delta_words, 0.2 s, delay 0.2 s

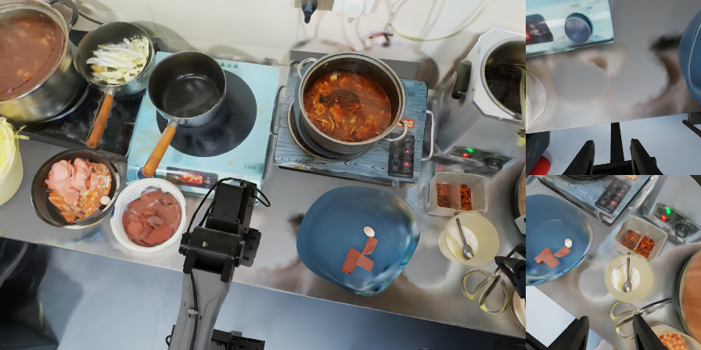R 449 765 105, -23 83 51, 91 0 41, 44. L -51 840 149, 9 97 23, 95 -2 -31, 35. Camera 1018, 0 95 32, 100 0 0

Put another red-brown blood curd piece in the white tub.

R right 0 open 1 L right 48 down 11 away 7 ccw 1 tipleft 1 open 1
